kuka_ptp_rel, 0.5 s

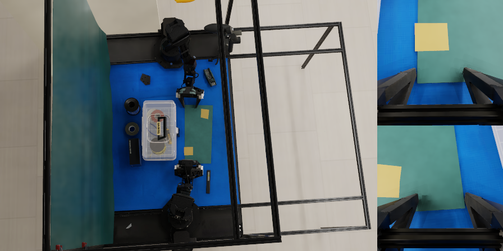R joints 29 6 62 47 -32 -14, -86 -137 16, 4 75 -66, 99 -13 -9, 61. L joints -17 0 73 -11 -31 -3, -68 176 16, -12 -73 -67, -99 9 8, 61. Camera -38 548 2556, -1 -22 -98, -100 6 0

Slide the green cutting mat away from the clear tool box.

R: PTP_REL {A1 4.57, A2 1.05, A3 -2.28, A4 7.71, A5 -0.59, A6 -3.97}
R: GRIP(61.1)
L: PTP_REL {A1 -7.26, A2 0.84, A3 -1.48, A4 -10.93, A5 -0.01, A6 4.61}
L: GRIP(61.4)
